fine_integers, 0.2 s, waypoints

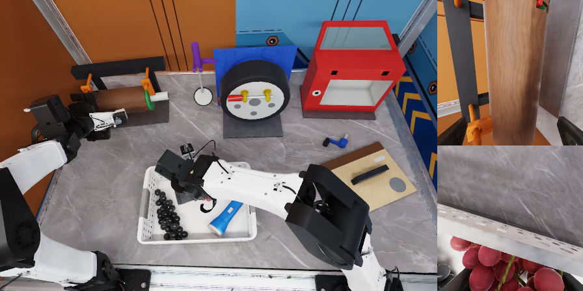R 253 101 31, 30 16 -94, 34 -94 -5, 79. L 460 393 143, 87 -6 -48, -49 -7 -87, 98. Camera -5 -11 720, 50 7 -86, 3 -100 -6
25279,10070,3129,-29461,-5042,-5029,7917,45983,39286,14336,-16229,15687,-10197,9838

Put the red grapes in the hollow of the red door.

25407,10265,10270,-29183,-4946,-5335,3758,45966,39299,14322,-16233,15691,-10200,9860
